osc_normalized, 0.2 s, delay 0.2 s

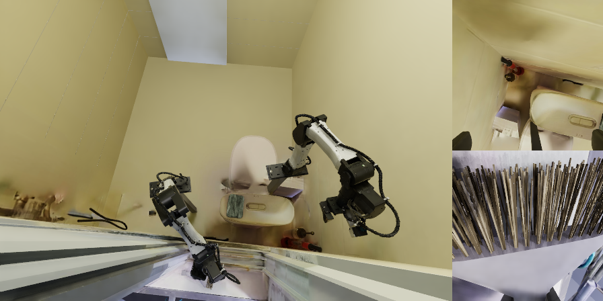R 418 -218 28, 45 -41 -79, 77 -28 58, 21. L 280 354 319, 47 -1 -88, 1 -100 1, 92. Camera 296 -63 1189, -36 5 -93, 15 99 0

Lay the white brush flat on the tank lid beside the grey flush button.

[0.077, 0.286, 0.263, 0.321, -0.236, -0.019, 1.00, -0.095, -0.228, -0.171, 0.239, 0.099, -0.388, -0.69]
